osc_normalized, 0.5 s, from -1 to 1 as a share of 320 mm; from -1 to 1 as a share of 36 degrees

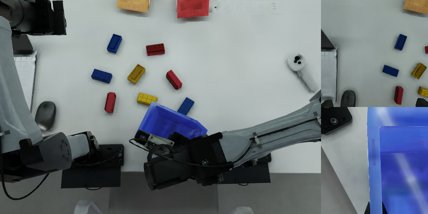R -1 0 418, 28 30 -91, 87 -47 11, 7. L 272 276 617, 46 2 -89, 2 -100 -1, 92. Camera -82 17 1105, 29 -1 -96, -3 -100 0

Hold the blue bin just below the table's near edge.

[-0.413, 0.021, -0.023, -0.007, 0.000, 0.461, 1.00, 0.000, 0.000, 0.000, 0.000, 0.000, 0.000, -1.00]
